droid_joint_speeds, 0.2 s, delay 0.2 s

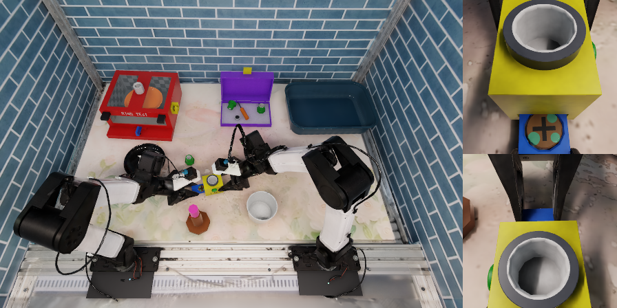R joints 35 109 54 -5 -50 -54, 244 20 39, -17 81 -56, 98 21 0, 50. L joints -18 85 23 7 42 45, 222 111 22, 17 -76 -63, -98 -22 0, 31. Camera -118 -8 833, 51 -1 -86, -1 -100 1

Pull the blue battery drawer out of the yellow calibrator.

[0.00, 0.00, 0.00, 0.00, 0.00, 0.00, 0.92, 0.05, -0.02, 0.02, -0.15, 0.01, 0.10, 1.00]
